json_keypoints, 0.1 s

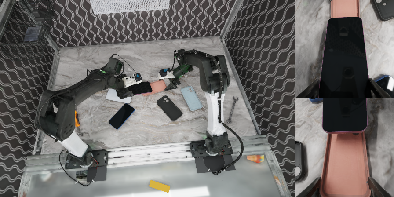R 384 -114 15, -19 73 -66, 97 26 0, 75. L 329 76 83, 22 -44 -87, -96 -23 -13, 71. Camera -127 4 848, 46 -2 -89, -8 -100 -2
{"right": {"points": [406.9, -201.5, 93.4, 338.1, -126.2, 14.4, 430.0, -101.8, 14.7]}, "left": {"points": [302.5, 128.3, 187.6, 285.6, 65.7, 76.9, 373.3, 86.4, 89.1]}}

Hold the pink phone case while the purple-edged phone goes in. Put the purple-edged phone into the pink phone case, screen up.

{"right": {"points": [405.0, -201.0, 94.8, 354.5, -121.0, 16.1, 407.2, -107.1, 15.3]}, "left": {"points": [307.6, 117.5, 186.7, 313.9, 53.1, 82.6, 362.3, 64.2, 90.7]}}
